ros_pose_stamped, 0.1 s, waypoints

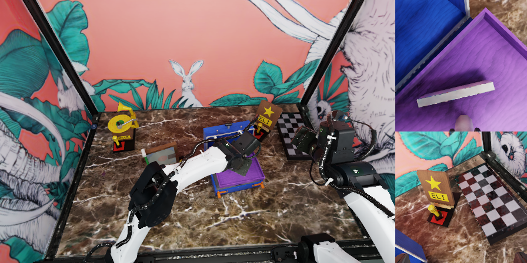R 308 -330 289, 83 -27 -48, -42 -88 -23, 77. L 322 -124 101, 38 -30 -87, -60 -80 2, 16. Camera -86 54 827, 63 -3 -78, -6 -100 -1
right_pose: {position: {x: 0.3078, y: -0.3303, z: 0.2890}, orientation: {x: 0.825, y: -0.247, z: 0.508, w: 0.014}}
right_gripper: {position: 0.0773}
left_pose: {position: {x: 0.3224, y: -0.1236, z: 0.1013}, orientation: {x: 0.919, y: -0.303, z: 0.235, w: 0.087}}
left_gripper: {position: 0.0159}

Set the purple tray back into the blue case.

right_pose: {position: {x: 0.3071, y: -0.3297, z: 0.2888}, orientation: {x: 0.825, y: -0.245, z: 0.509, w: 0.014}}
right_gripper: {position: 0.0776}
left_pose: {position: {x: 0.3262, y: -0.1164, z: 0.0867}, orientation: {x: 0.923, y: -0.299, z: 0.229, w: 0.075}}
left_gripper: {position: 0.0000}
